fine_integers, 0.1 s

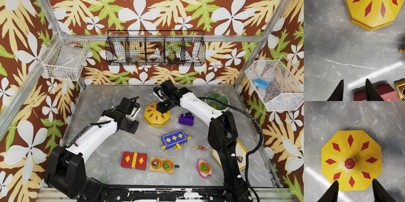R 454 -1 111, 35 29 -89, 63 -78 0, 51. L 312 165 134, 36 -17 -92, -42 -91 0, 34. Camera -117 59 888, 63 0 -78, 0 -100 0
45391,-53,11083,-27424,-9732,-6595,5085,31195,16548,13374,29215,-6458,6102,3434

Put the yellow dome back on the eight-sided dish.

45602,567,11147,-27198,-9769,-6912,5059,31192,16548,13375,29218,-6460,6092,3452
